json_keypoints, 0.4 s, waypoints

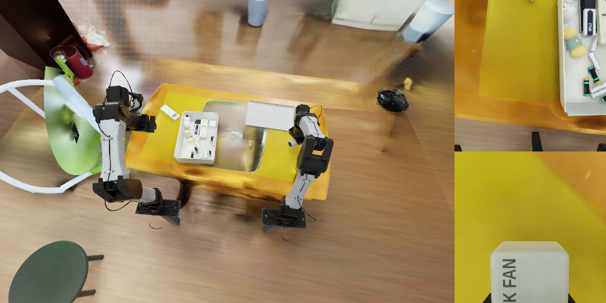R 416 -399 515, 14 -29 -95, -85 -52 3, 42. L 275 355 741, 44 -1 -90, 1 -100 2, 92. Camera -198 -32 1433, 48 2 -88, 8 -100 2
{"right": {"points": [399.0, -364.3, 628.4, 442.7, -383.2, 514.0, 389.8, -415.3, 515.9]}, "left": {"points": [222.2, 356.4, 848.2, 276.0, 298.7, 741.8, 274.4, 410.9, 739.3]}}

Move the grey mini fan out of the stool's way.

{"right": {"points": [426.3, -424.6, 630.3, 467.8, -448.4, 516.6, 416.2, -473.5, 517.5]}, "left": {"points": [222.2, 356.4, 848.3, 276.0, 298.7, 741.9, 274.5, 410.9, 739.4]}}
